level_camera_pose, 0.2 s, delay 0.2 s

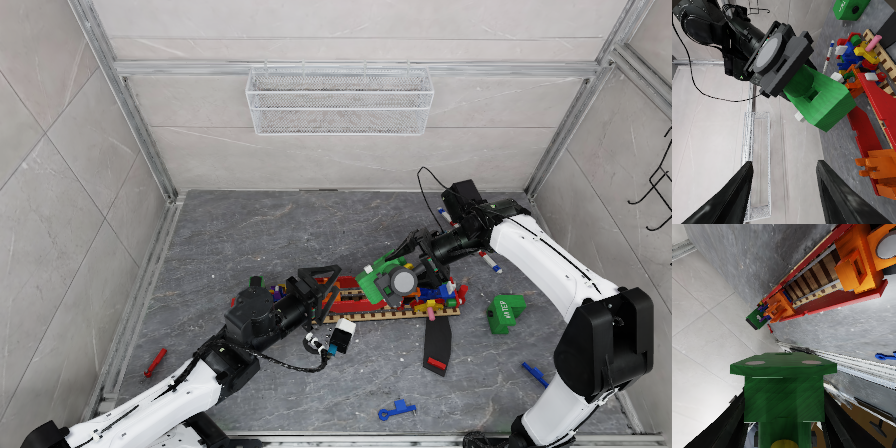R 135 664 428, -79 61 -7, 54 62 -57, 60. L 0 627 378, 74 10 67, -6 99 -9, 61. Camera 888, 1 77 64, 100 -1 0
R534666357421561493554562443060 L500657345574510567494599491061

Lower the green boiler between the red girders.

R530665359426567493567572479050
